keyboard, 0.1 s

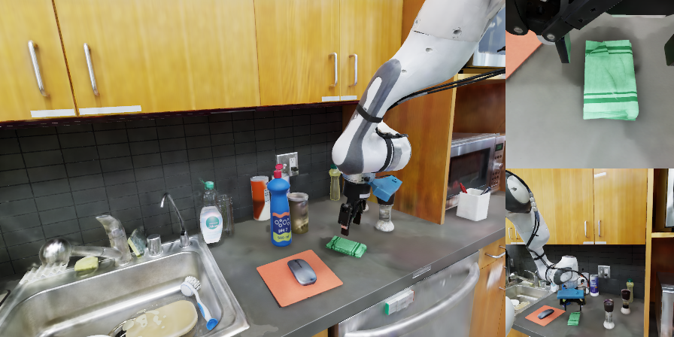R 278 369 706, -9 99 9, 68 0 73, 87. Camera 441, -2 21 98, 100 8 0

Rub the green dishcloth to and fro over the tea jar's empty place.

> a2 f9 w1
